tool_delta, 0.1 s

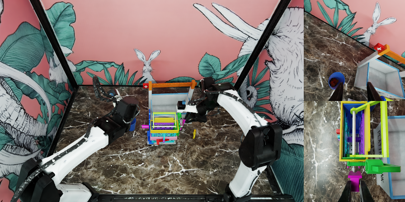R 182 694 467, -51 86 -1, -1 0 100, 13. L -105 623 495, -3 48 88, 86 -43 26, 35. Camera 887, 1 76 64, 100 -1 0

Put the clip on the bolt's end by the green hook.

R498499501501499501487 L502501499500501499501
